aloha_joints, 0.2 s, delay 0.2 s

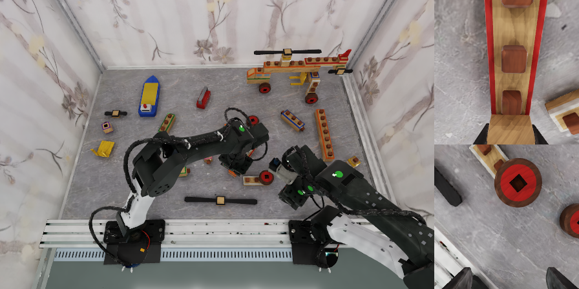R joints 40 47 36 -63 -3 -12, 117 -202 94, 17 20 -96, 77 -64 0, 69. L joints -60 121 93 -63 1 -23, 212 -31 40, -1 1 -100, -57 -82 -1, 30. Camera -127 9 879, 47 2 -88, 1 -100 -2
[-1.039, 2.120, 1.627, -1.092, 0.018, -0.399, 0.31, 0.701, 0.824, 0.629, -1.108, -0.060, -0.207, 0.72]

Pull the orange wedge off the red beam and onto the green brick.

[-1.069, 1.850, 1.491, -1.042, 0.048, -0.421, 0.00, 0.701, 0.824, 0.629, -1.108, -0.060, -0.207, 0.73]
